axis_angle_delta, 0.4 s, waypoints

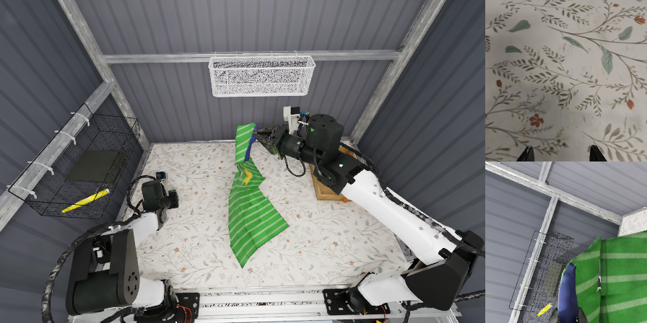R 373 11 404, 58 81 -10, 27 -31 -91, 11. L 382 364 64, 75 10 -65, 12 -99 -1, 40. Camera -54 60 794, 64 -1 -77, -2 -100 -1

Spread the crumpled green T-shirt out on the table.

right position: 4.2 -2.4 -3.3; rotation: -0.39 0.86 0.33 8.8; gripper: 0.0
left position: 0.0 0.0 0.0; rotation: 0.32 -0.93 -0.17 0.1
